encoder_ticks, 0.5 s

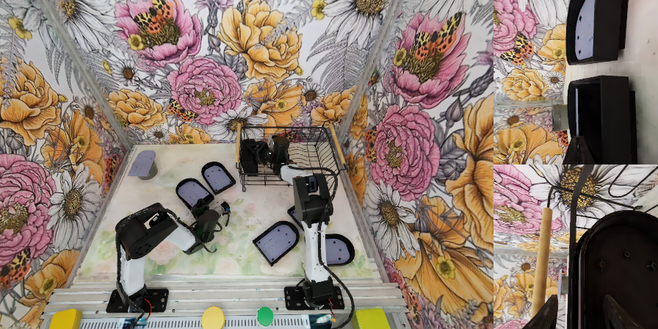R joints 10 128 90 21 -37 67, 586 -102 146, 65 72 -25, 0 -33 -94, 47. L joints -47 115 36 54 -61 62, 364 125 52, 94 27 -21, -17 -15 -97, 2. Camera -125 -78 890, 64 0 -77, -1 -100 -1
2163,3507,3070,2286,1631,2810,47,1508,3362,2461,2661,1349,2749,2

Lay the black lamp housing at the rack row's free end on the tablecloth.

2162,3504,3071,2279,1637,2808,0,1506,3370,2461,2678,1346,2755,17
